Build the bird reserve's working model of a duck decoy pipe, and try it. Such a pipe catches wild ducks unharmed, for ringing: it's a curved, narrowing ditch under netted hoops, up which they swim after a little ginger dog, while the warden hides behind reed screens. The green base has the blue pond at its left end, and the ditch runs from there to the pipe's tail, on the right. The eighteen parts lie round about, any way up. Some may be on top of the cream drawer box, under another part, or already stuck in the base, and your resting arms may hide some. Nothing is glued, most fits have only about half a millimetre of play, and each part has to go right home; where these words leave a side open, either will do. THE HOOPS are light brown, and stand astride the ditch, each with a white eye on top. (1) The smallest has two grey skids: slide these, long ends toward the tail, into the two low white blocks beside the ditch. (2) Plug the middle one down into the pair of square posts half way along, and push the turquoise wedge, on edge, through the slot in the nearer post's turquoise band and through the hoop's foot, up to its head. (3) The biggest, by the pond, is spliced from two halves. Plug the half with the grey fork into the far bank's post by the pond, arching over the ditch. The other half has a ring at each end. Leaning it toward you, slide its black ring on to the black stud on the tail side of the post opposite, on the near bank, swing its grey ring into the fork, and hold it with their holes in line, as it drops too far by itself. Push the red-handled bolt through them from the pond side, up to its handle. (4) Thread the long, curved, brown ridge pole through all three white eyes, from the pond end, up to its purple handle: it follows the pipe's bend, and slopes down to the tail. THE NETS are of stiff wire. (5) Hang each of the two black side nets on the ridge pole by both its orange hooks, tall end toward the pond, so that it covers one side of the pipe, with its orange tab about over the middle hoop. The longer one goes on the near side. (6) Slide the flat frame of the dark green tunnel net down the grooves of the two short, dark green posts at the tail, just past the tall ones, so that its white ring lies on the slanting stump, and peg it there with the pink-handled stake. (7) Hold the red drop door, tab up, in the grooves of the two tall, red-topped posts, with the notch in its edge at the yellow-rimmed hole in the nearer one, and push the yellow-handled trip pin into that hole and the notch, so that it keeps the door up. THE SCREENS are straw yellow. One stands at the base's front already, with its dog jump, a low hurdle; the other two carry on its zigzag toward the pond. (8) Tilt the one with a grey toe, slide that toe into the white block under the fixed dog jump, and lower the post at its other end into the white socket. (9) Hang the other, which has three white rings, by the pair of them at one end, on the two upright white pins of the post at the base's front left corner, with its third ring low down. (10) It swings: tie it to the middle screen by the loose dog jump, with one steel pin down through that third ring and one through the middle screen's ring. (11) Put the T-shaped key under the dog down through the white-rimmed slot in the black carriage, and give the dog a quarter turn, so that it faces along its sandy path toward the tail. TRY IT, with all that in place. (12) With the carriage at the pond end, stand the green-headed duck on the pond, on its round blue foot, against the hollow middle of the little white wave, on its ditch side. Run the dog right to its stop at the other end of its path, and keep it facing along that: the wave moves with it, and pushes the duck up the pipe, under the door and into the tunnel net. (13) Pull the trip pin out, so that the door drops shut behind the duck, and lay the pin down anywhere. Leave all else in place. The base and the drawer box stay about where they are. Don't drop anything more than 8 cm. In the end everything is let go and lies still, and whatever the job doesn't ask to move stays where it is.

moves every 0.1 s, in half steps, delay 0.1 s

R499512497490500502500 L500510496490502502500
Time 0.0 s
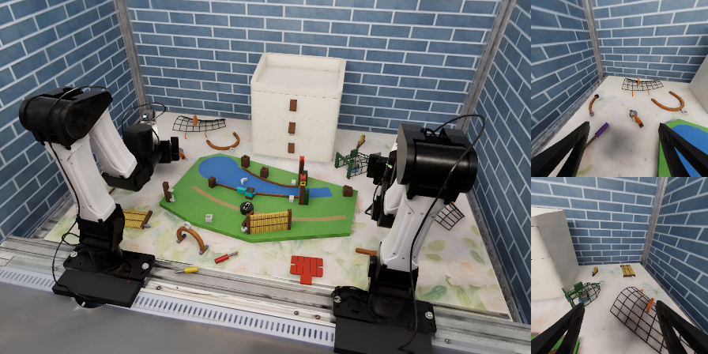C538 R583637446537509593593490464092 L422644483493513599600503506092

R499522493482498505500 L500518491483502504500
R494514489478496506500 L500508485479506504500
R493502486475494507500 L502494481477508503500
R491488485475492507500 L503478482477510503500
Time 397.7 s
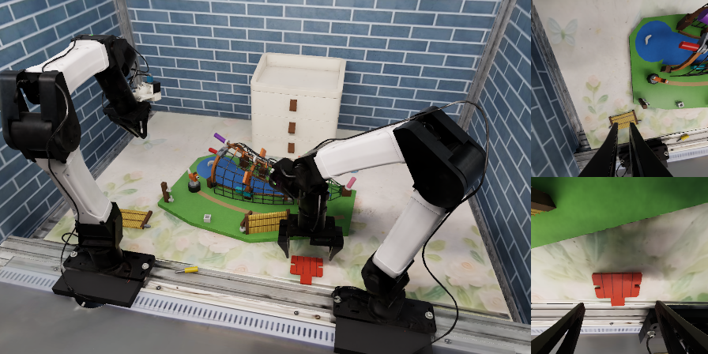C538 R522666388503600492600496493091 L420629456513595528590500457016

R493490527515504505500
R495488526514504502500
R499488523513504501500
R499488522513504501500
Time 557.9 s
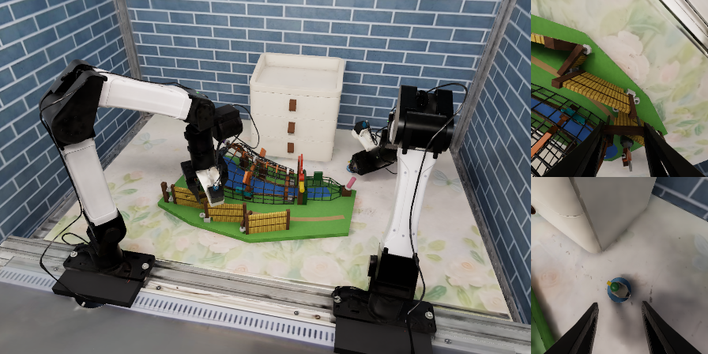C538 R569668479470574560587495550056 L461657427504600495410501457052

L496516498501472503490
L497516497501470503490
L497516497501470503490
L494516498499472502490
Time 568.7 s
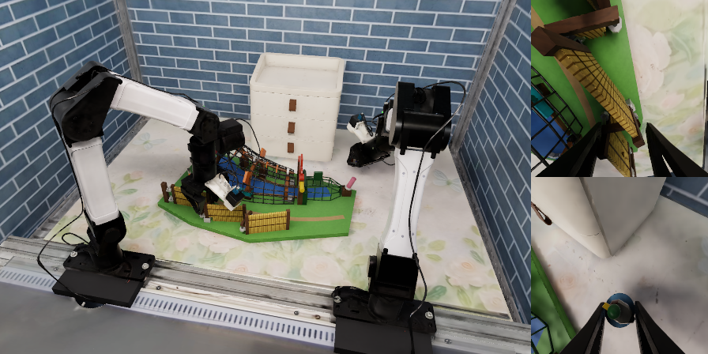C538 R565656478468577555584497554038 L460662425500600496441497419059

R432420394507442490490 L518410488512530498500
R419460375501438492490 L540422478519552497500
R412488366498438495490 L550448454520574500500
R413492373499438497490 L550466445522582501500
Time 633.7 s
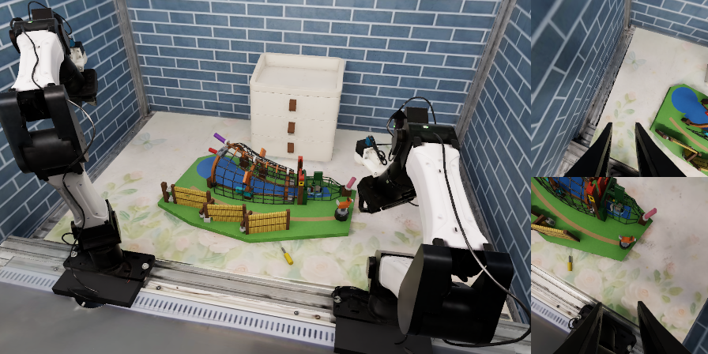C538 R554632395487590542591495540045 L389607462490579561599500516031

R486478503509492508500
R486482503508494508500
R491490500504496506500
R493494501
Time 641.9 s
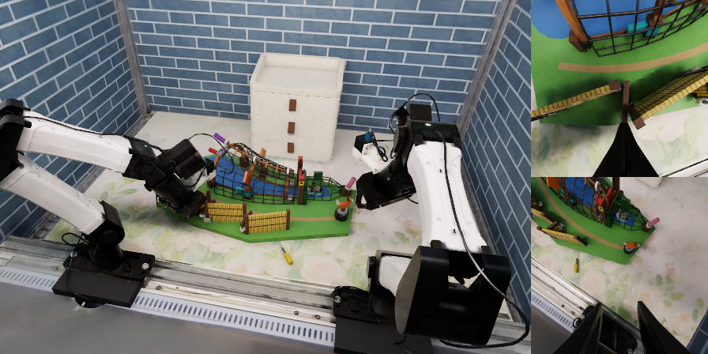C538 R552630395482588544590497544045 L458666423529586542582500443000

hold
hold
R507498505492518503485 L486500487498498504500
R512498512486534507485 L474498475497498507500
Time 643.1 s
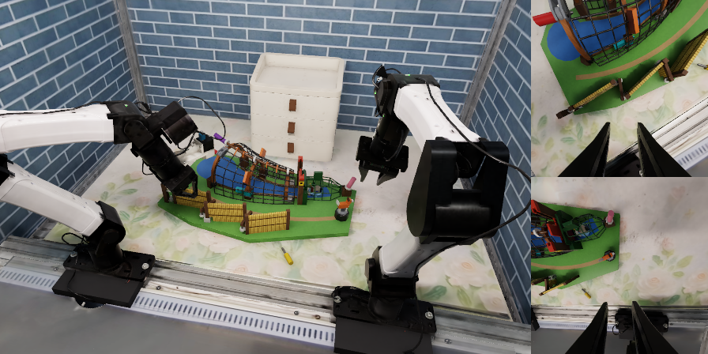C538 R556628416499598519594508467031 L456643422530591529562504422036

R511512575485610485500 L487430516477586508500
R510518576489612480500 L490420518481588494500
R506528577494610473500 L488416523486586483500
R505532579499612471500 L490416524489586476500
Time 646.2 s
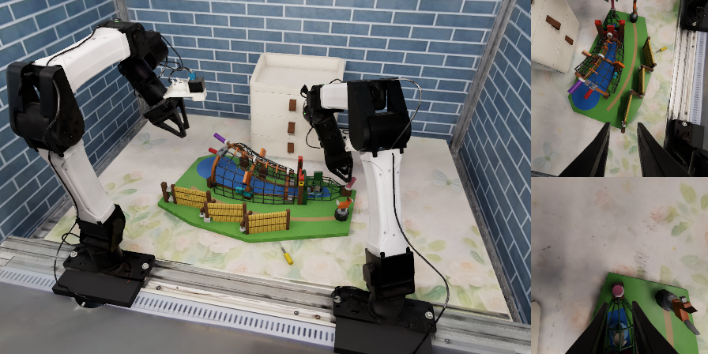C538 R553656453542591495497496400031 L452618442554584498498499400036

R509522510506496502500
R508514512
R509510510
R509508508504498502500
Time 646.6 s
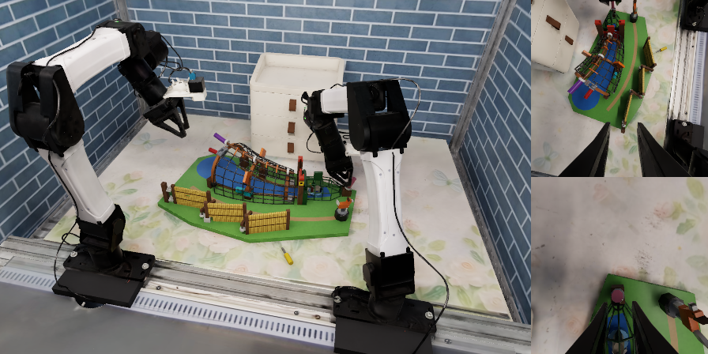C538 R554659453541591495498496400031 L452618442554584498498499400036

R509512504
R512512503500498500500
R509508504
R508504506
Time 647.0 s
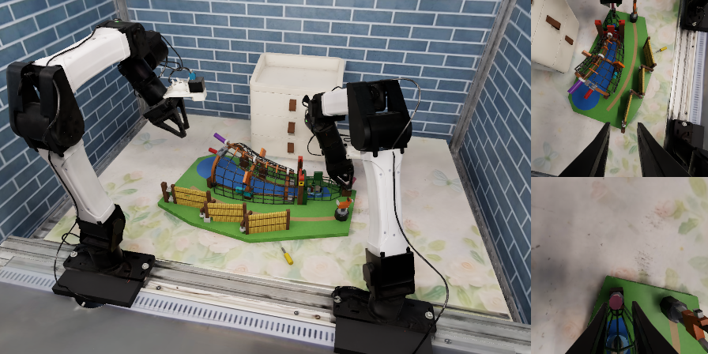C538 R555661452542591495498495400031 L452618442554584498498499400036

R506502507
R507502505
R506502507
R506502507
R506500507
R505500504
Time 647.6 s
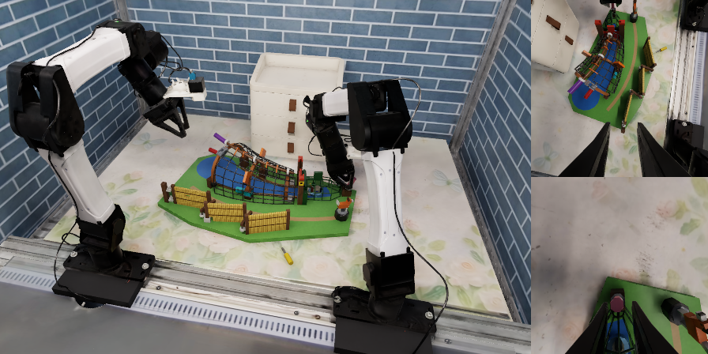C538 R555661453541591495498496400031 L452618442554584498498499400036

hold
hold
hold
R500498500500500500470
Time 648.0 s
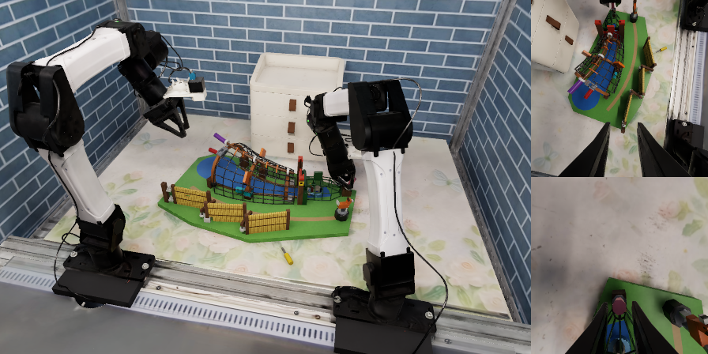C538 R555661453541591496499496400031 L452618442554584498498499400036

R500498500500500500470
R500498500500500500488
R500498500500500500489
R500498500500500500489
R500498500500500500489
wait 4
R503494499
R503488497
R505484498
R507478499
R510474498
R510470498
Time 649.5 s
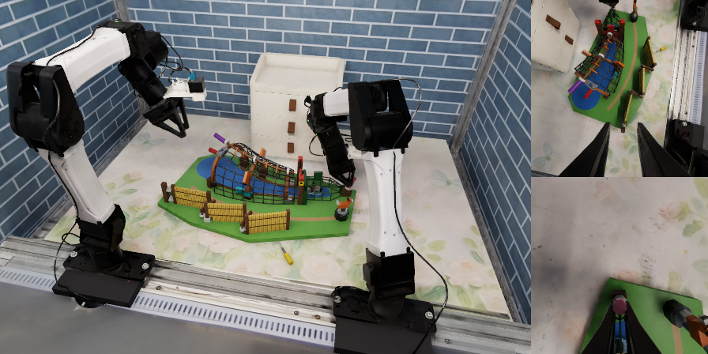C538 R556661453541591496500495400012 L452618442554584498498499400036

R511466496
R512462497
R512462497
R514458497
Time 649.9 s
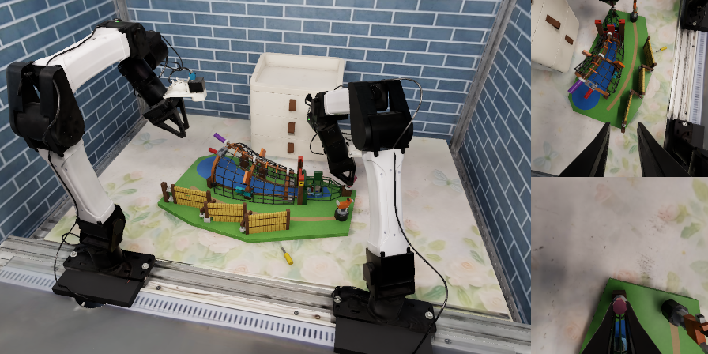C538 R556660453541591495500495400012 L452618442554584498498499400036

R515456496
R515456496
R512458497
R512462497
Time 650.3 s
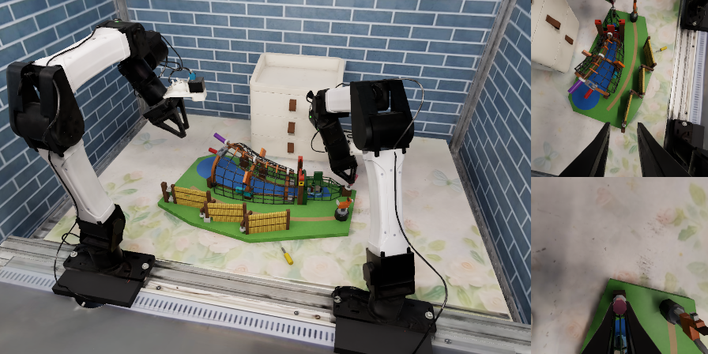C538 R557658453541591494500494400012 L452618442554584498498499400036

R510466498
R508468497
R508470497
R508470497
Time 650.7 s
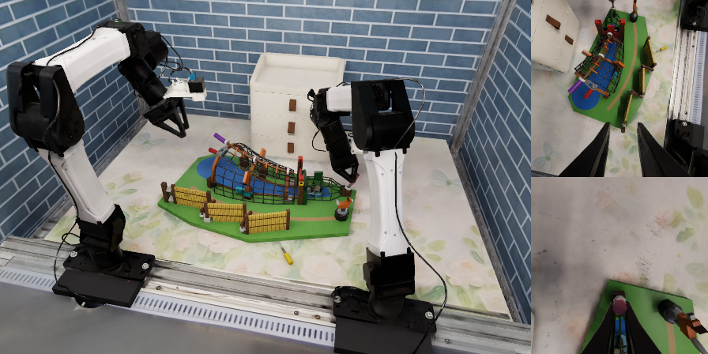C538 R557657453541591494500494400012 L452618442554584498498499400036

R507472499
R501480503
R495492507
R493502506
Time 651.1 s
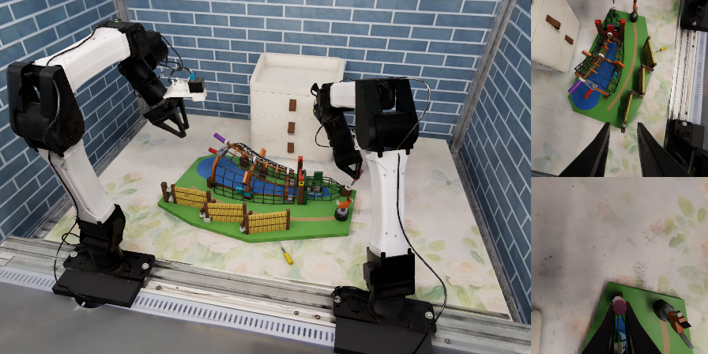C538 R559653453542591495499495400012 L452618442554584498498499400036

R494504504
R494504504
R496504505
R496504505
R497504503
R497504503
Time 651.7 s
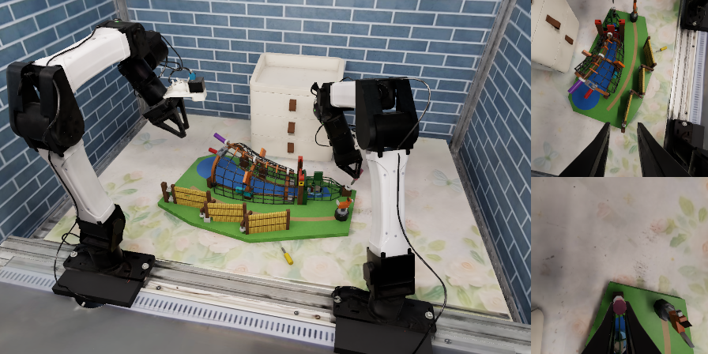C538 R559653453542591495499495400012 L452618442554584498498499400036

hold
hold
hold
R499502497
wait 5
R501494487496506509490
R502484479492508514490
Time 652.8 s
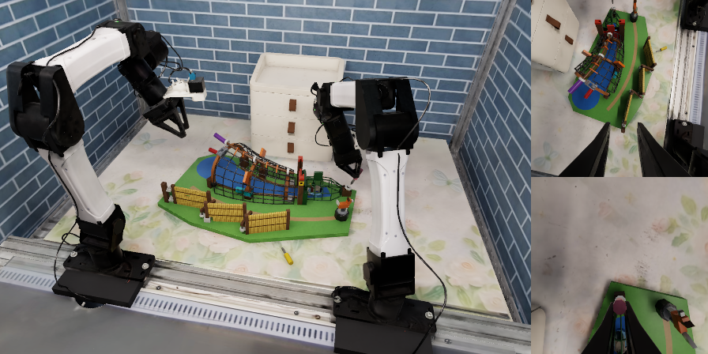C538 R559653453541591496498496400012 L452618442554584498498499400036

R491448466491514525490
R480412456494518534490
R467408486507528555490
R458424512515536572490
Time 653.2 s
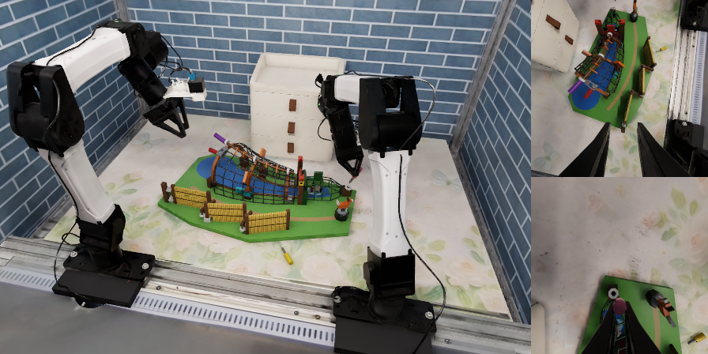C538 R556645451527596492494494400012 L452618442554584498498499400036

R470472544516542583490
R479508563514542589490
R513522586522540590490
R537528612529536589490
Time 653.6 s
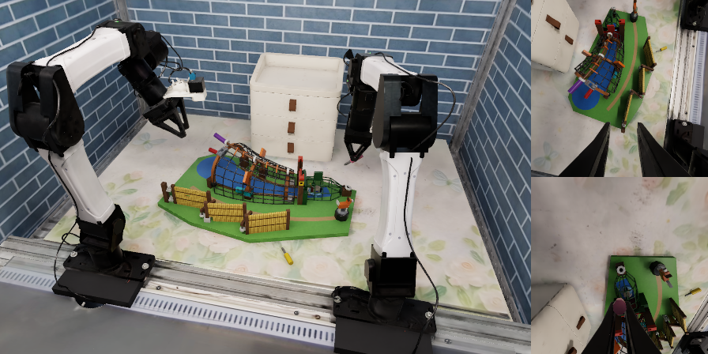C538 R558640457488599500473497404012 L452618442554584498498499400036

R579534610541530577490
R607534601549524563490
R593566558540518543490
R567604520527510529490
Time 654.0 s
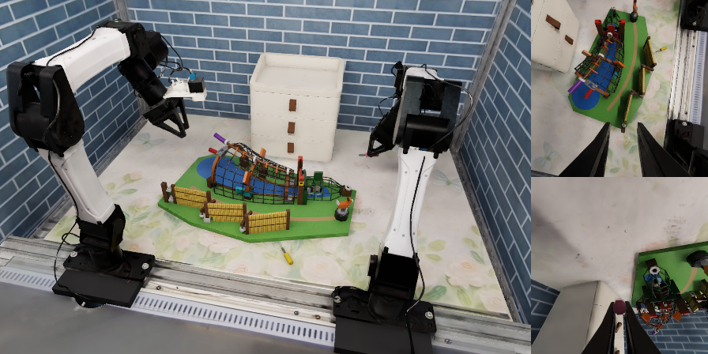C538 R579645469462589524452503412012 L452618442554584498498499400036

R525622498510502522490
R496612500506498516490
R493580512509496510490
R497560516509498508490
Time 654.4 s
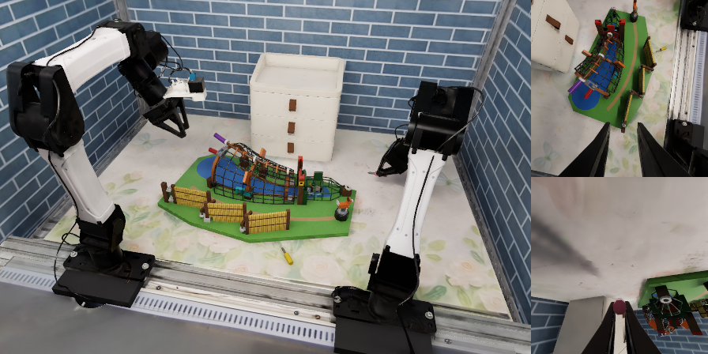C538 R581663464456587524450499413012 L452618442554584498498499400036

R499546517508498508490
R496546509503498508490
R492540503501498507490
R493532501500498509490
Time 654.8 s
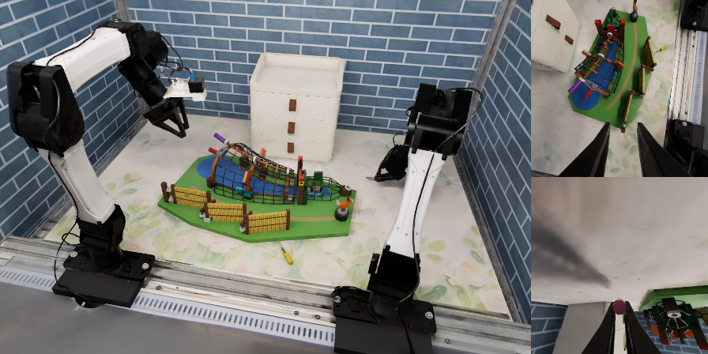C538 R582667466456586526451501413012 L452618442554584498498499400036

R495524502501498507490
R495520502501500507490
R493520501500500509490
R494520499499500508490
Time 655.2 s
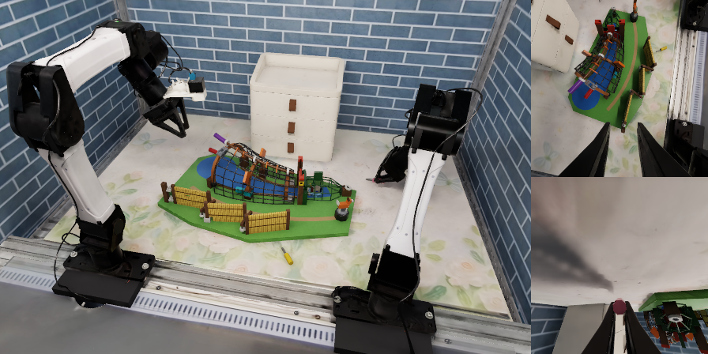C538 R582667466456586527451502413012 L452618442554584498498499400036

R494518499499500508490
R496512500
R497504501
hold
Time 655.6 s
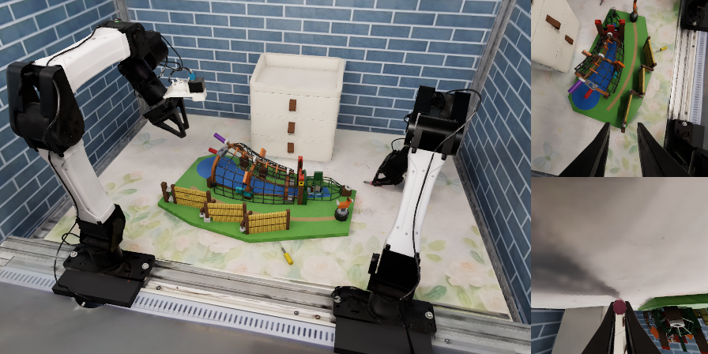C538 R580670466453584526451500413012 L452618442554584498498499400036

hold
hold
hold
R503500499501500498514
R503500499501500498512
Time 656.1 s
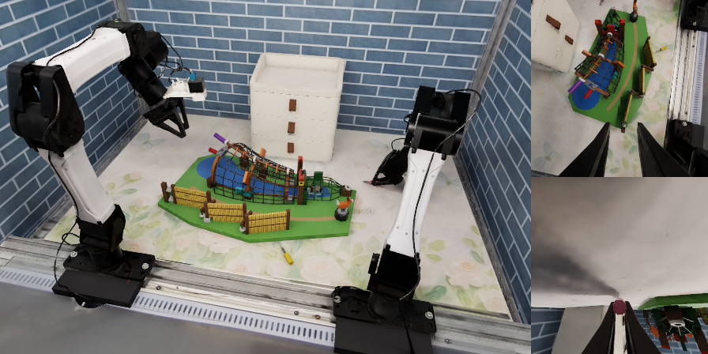C538 R580670466453584526451500413013 L452618442554584498498499400036

R503500499500500500510
hold
hold
hold
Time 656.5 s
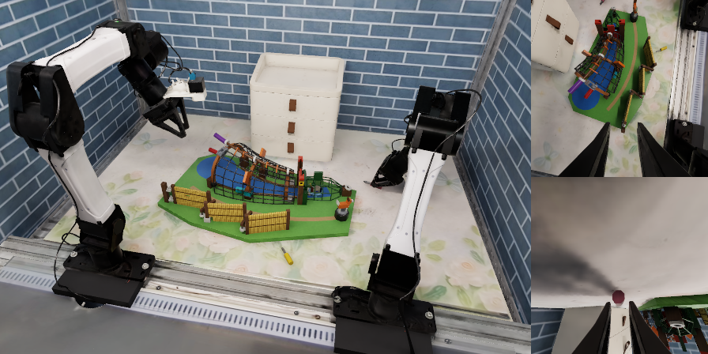C538 R581670466453584526451500413023 L452618442554584498498499400036

R502486490497498501500
R506474481495498502500
R512448472492496499500
R516424472492496494500
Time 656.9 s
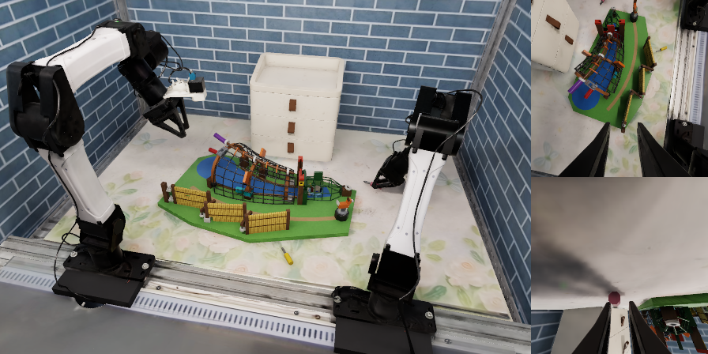C538 R581670463451584523452496412023 L452618442554584498498499400036

R486416483494488489500
R454418491496480483500
R429426493496474479500
R434442497497476481500
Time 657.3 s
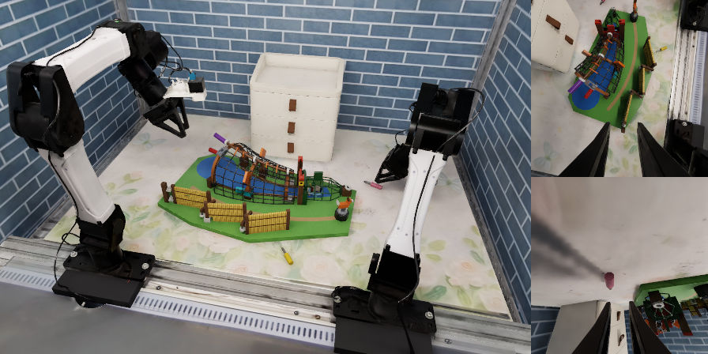C538 R577661462453587517458495409023 L452618442554584498498499400036

R435448494497478481500
R439448489498480480500
R434442487499478478500
R445444491502482481500
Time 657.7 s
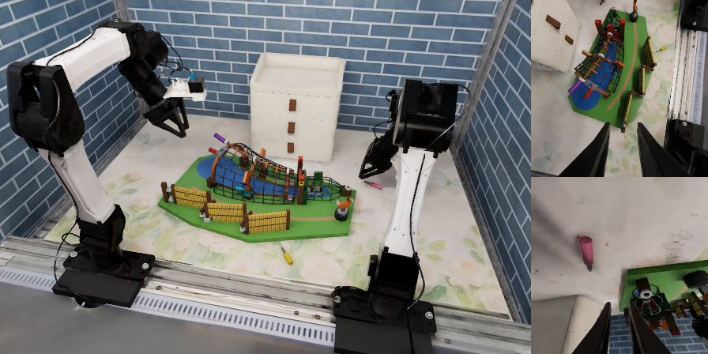C538 R565658461457590508470494405023 L452618442554584498498499400036

R442442488502480481500
R443444482502480479500
R436440477501478477500
R445444481502482479500
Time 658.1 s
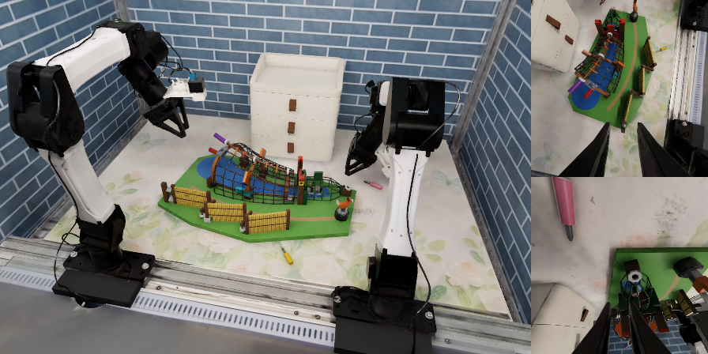C538 R553653459463593501483495402023 L452618442554584498498499400036

R447446486505484483500
R457452488507488483500
R461454490509490484500
R464454493511492485500
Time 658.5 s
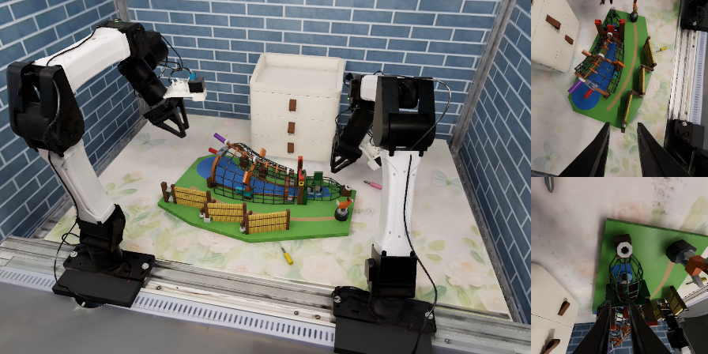C538 R544650457466594498493496400023 L452618442554584498498499400036

R468456497512492488500
R481460498511496490500
R490470498508500491500
R493476497506500492500
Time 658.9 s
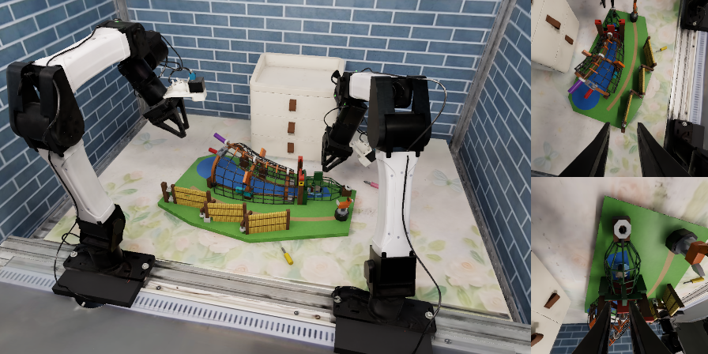C538 R538648456470595498499498400023 L452618442554584498498499400036

R491480496506500492500
R490484493505500493500
R490488493505500493500
R491490492505500493500
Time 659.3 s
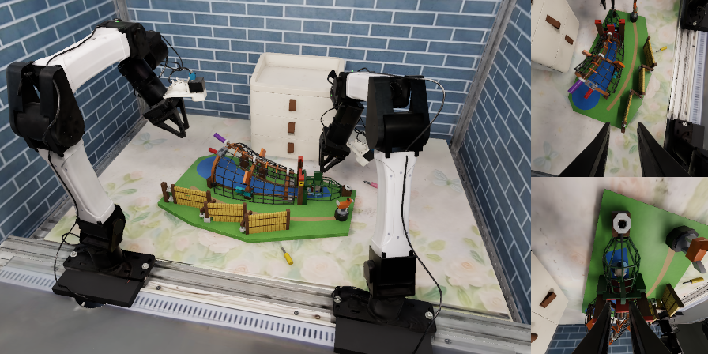C538 R536648455470595497501497400023 L452618442554584498498499400036

R494488493505502493500
R497484497507502494500
R502480501507504494500
R502478501507504494500
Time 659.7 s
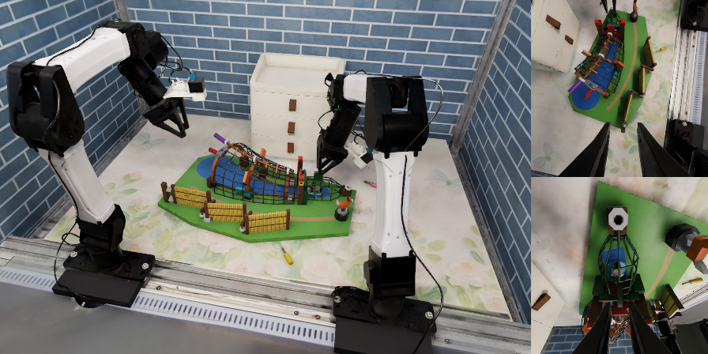C538 R535650454471595496502497400023 L452618442554584498498499400036

R502478501507504494500
R502478501507502494500
R502480501506502496500
R503488499
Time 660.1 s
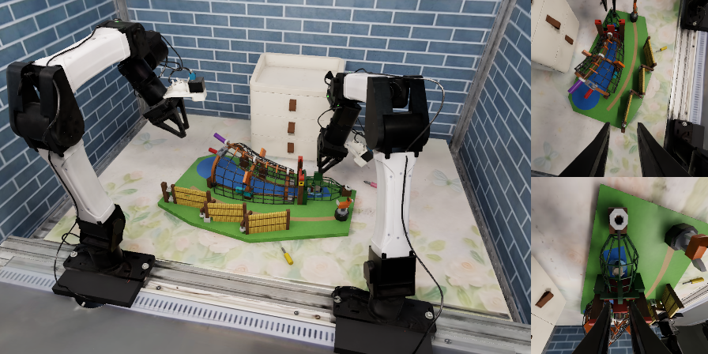C538 R535647454472596499501499400023 L452618442554584498498499400036

hold
hold
R500504500
R498504499
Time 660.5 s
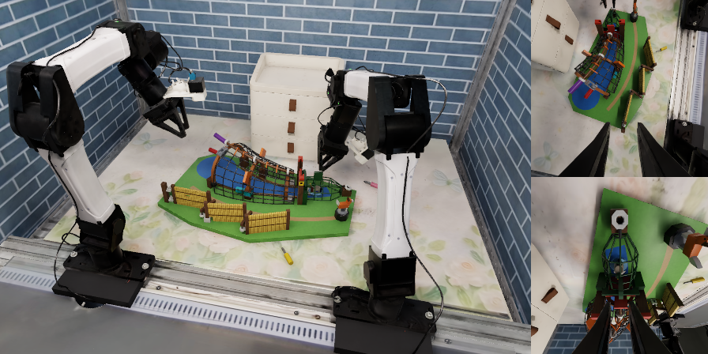C538 R536646454473596500500500400023 L452618442554584498498499400036

R498504499
R498504499
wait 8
R497514503500500500500
R492524508503502499500
R492532508
R492530509
R495526511
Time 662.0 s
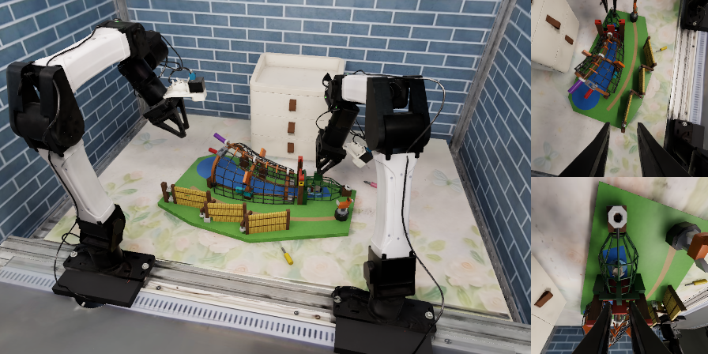C538 R534650454473596500501500400023 L452618442554584498498499400036

R499518513
R499518508
R501520503498502499500
R499524497
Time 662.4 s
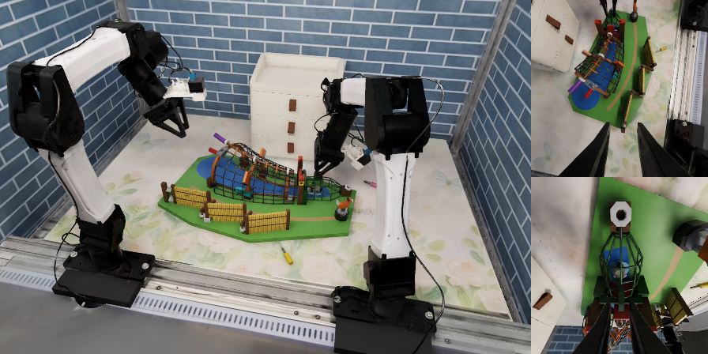C538 R534652454473596501500501400023 L452618442554584498498499400036

R499526497494500498500
R498522499
R499516502
R501512503
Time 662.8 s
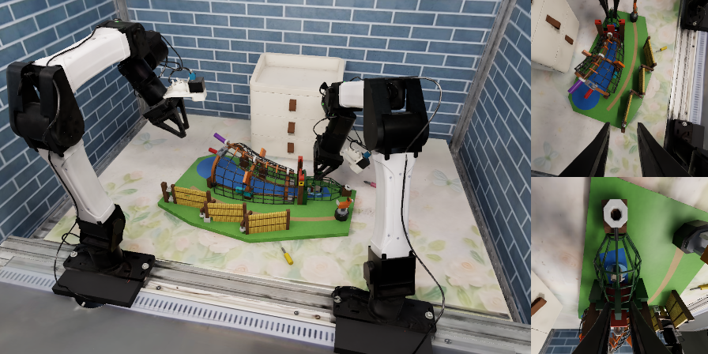C538 R533654453473596499501499400023 L452618442554584498498499400036

R503508503
R503508503
R503508503
R503508503
R503504503
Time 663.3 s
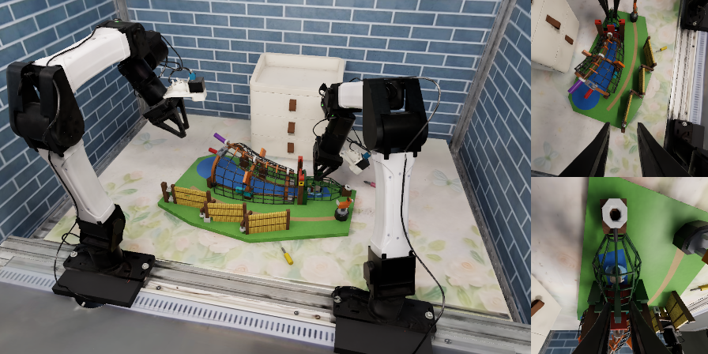C538 R533655453473596499501499400023 L452618442554584498498499400036

R502500505
R501498503
hold
R501498503
R501498503
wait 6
R499498502502500501477
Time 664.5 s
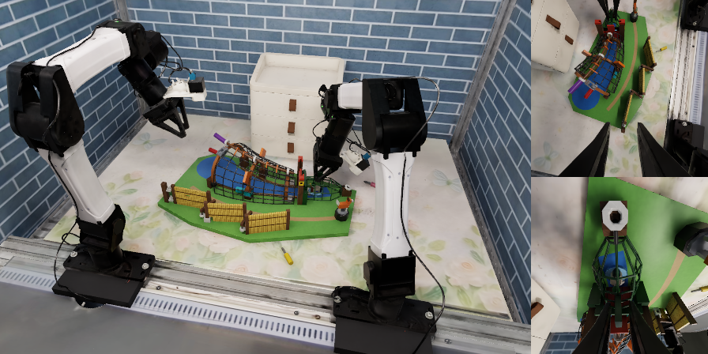C538 R533655454474596499500499400023 L452618442554584498498499400036

R499498502502500501477
R499498502502500501492
R499498497500500500495
R499498497500500500495
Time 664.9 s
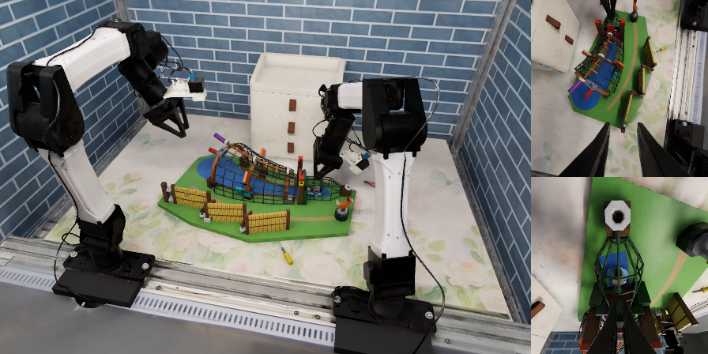C538 R533655454474596499500499400007 L452618442554584498498499400037

R499498497500500500495
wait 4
R501492498
R501486498
R500484496
R500478496
R500474496
R501472498
R502468496
R502466496
R502468496
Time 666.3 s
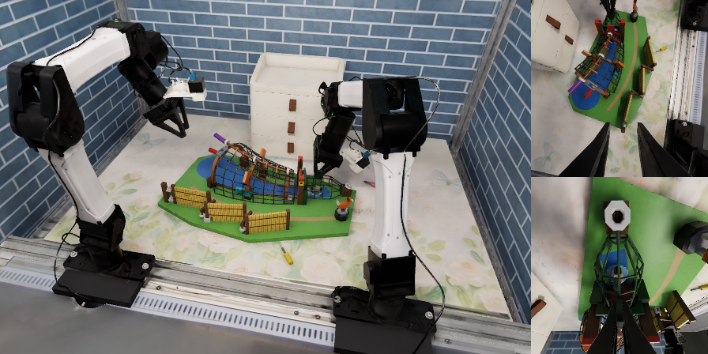C538 R533654454474596499500499400007 L452618442554584498498499400037

R500464496
R500462496
R502464496
R502462496
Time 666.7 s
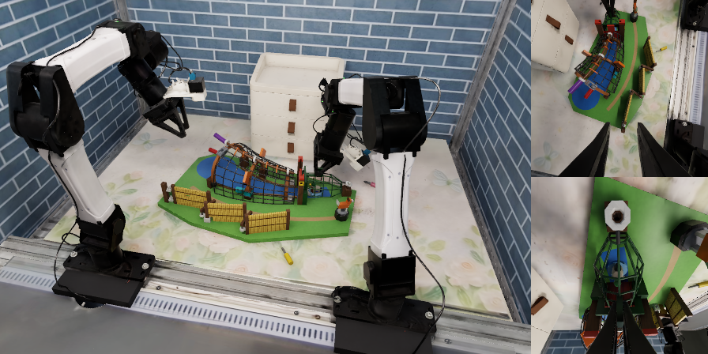C538 R533652454474597498500498400007 L452618442554584498498499400037

R500460496
R500462496
R500460496
R500460496
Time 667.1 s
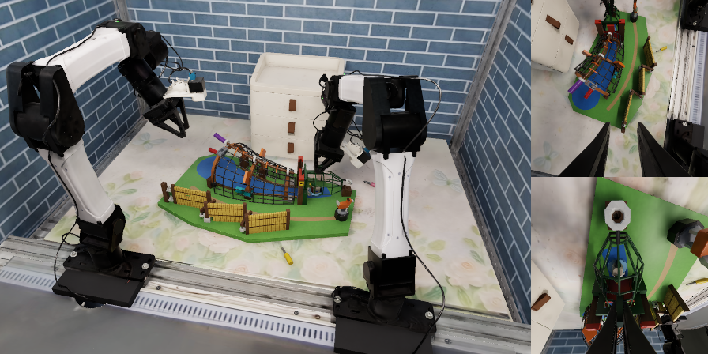C538 R533650454474597498500498400007 L452618442554584498498499400037

R500460496
R500460496
R501458498
R501458498
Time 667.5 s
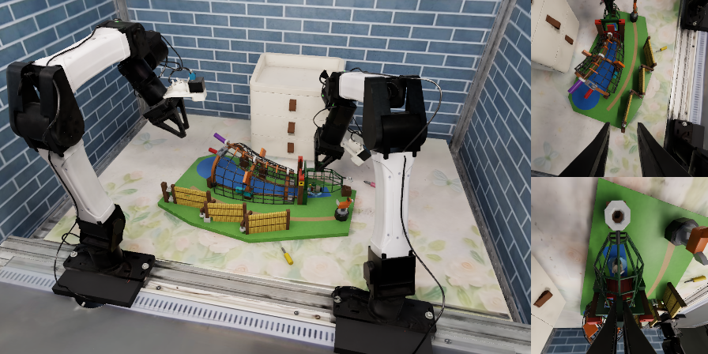C538 R533647454474597498500498400007 L452618442554584498498499400037

R501464498
R499472497
R499476497
R501476498
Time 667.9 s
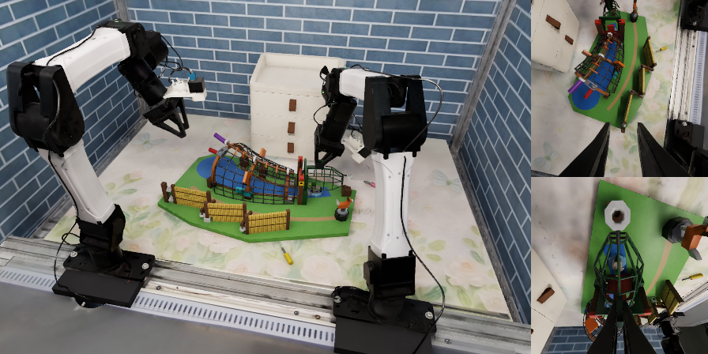C538 R533646454474597498500498400007 L452618442554584498498499400037

R501478498
R500484500
R500494500
hold
